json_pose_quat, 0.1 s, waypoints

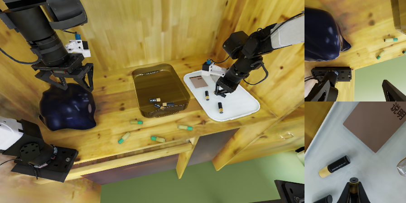R 356 -189 29, 13 24 -96, 86 -50 -1, 13. L 159 279 201, -1 0 -100, -1 -100 0, 85. Camera -77 -5 439, 64 17 -75, 17 -98 -7
{"right": {"position": [0.356, -0.189, 0.029], "rotation": [0.071, -0.859, -0.494, -0.114], "gripper": 0.013}, "left": {"position": [0.159, 0.279, 0.201], "rotation": [0.001, 1.000, -0.003, -0.003], "gripper": 0.085}}

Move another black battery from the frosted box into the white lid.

{"right": {"position": [0.358, -0.191, 0.022], "rotation": [0.074, -0.856, -0.500, -0.113], "gripper": 0.000}, "left": {"position": [0.159, 0.280, 0.201], "rotation": [0.002, 1.000, 0.000, -0.001]}}
